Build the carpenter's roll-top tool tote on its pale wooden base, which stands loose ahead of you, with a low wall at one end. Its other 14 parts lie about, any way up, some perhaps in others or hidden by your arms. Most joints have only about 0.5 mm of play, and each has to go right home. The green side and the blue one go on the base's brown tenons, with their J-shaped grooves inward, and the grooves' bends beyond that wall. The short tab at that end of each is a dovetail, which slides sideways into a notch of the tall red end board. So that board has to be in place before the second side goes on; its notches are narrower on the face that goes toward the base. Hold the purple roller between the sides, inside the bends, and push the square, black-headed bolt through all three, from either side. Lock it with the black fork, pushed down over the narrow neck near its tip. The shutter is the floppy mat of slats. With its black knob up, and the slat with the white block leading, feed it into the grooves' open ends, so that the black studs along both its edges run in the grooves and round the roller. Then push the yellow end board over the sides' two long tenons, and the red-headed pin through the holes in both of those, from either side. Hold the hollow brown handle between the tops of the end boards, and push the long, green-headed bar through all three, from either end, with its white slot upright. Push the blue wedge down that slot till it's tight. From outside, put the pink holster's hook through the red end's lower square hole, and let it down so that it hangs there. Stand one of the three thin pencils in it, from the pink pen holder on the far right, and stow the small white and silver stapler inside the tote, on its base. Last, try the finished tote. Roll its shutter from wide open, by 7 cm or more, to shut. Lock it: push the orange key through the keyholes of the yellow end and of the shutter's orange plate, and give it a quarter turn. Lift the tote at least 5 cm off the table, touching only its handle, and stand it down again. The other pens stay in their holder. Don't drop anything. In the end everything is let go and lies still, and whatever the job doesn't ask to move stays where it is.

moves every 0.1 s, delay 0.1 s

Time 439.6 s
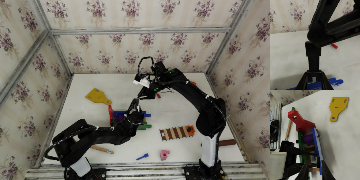C550 R507662380426567495518526595023 L507680376519529594598499480024

R495516502
R496514502
R498514502497501498500
R499514502497501498500
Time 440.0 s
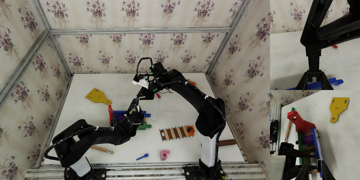C550 R506663380426567496518525595023 L507680376519529594598499480024

R499514502497500498500
R499514502497500498500
R499514501
R499513501
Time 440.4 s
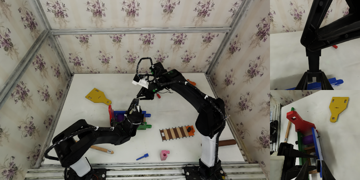C550 R506664380427568495518526595023 L507680376519529594598499480024

R499509501
R500505500499500500478
R500502500500500500478
R500500500500500500492
